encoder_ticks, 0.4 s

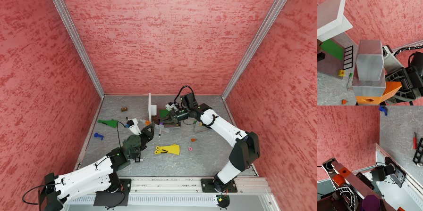R joints 30 96 84 -37 -62 49, 271 24 275, -18 92 -36, -2 -37 -93, 20. L joints -56 49 32 8 -28 -68, 242 83 278, 87 -47 -13, -11 -44 89, 16. Camera -126 56 892, 64 -1 -77, 0 -100 1
2394,3142,3000,1627,1347,2606,20,1406,2606,2417,2142,1728,1275,16

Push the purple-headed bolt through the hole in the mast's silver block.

2394,3142,3001,1633,1342,2604,30,1408,2605,2417,2141,1741,1276,0
